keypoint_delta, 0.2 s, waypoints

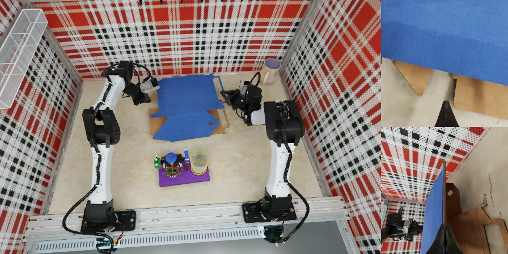R 159 787 672, -67 20 72, 34 94 5, 3. L -209 812 640, 47 87 17, 37 -2 -93, 0. Camera 874, 0 86 52, 100 0 0

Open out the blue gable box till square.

R482492472520497517516489516 L500495499502498502502498502
